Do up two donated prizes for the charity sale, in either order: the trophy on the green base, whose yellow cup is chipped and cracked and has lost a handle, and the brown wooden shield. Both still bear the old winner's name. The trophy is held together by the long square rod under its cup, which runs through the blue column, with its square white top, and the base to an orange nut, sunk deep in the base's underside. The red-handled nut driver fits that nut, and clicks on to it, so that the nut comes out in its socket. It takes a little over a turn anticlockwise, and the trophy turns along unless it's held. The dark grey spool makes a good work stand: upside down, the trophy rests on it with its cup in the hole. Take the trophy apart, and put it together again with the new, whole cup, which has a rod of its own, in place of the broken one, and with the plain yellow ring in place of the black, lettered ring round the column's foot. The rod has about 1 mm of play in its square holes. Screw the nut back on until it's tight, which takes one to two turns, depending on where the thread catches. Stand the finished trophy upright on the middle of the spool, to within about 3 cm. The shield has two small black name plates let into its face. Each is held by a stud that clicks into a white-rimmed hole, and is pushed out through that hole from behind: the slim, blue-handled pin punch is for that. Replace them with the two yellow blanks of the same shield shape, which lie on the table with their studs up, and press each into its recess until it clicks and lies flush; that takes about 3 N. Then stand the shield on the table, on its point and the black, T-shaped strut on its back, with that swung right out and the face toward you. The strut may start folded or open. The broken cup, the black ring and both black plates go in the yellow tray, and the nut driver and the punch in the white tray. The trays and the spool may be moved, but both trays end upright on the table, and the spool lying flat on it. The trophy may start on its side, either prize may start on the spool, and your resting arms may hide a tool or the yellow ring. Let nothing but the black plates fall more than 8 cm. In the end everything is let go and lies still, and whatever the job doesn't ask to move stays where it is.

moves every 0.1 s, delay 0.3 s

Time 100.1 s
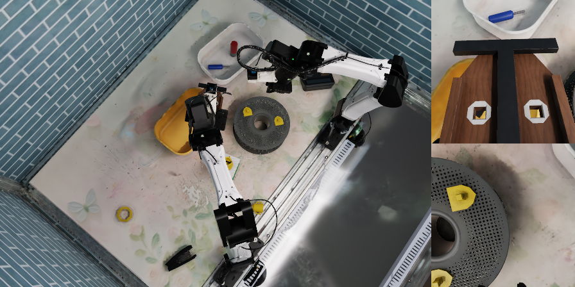C574 R546814386467594499501501600021 L499811368506574567598507483084

R508489505501504501500 L527486490513480502490
R506490504501503501500 L527487489515480501490
R504491503 L525488487516480500490
R503491503 L524490485517481499490
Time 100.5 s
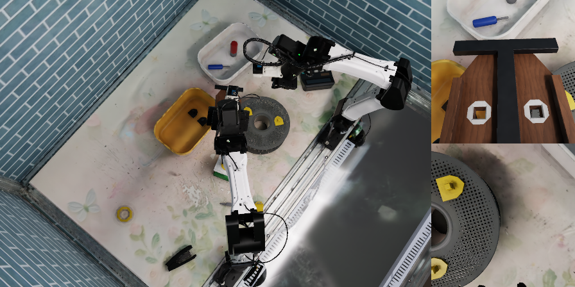C574 R549812388467595501506501600021 L514811365499571570599508493084

R501491503 L523491483517482498490
R501491502 L513489487515484499490
R500491502 L511492486515485498490
R500491502 L511496483516486497490
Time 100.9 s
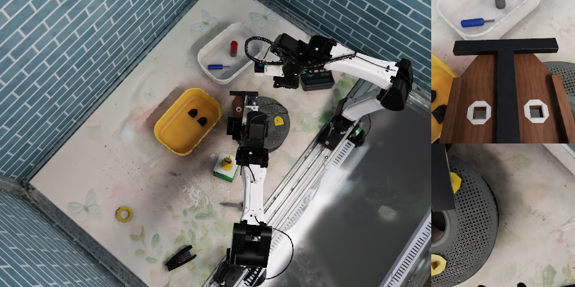C574 R550812389468595501507501600021 L528812360493565576600507503084

R500493502 L514501477516486497490
R501496502 L515507476515488496490
L510507480515489496490
L501504485514489496490
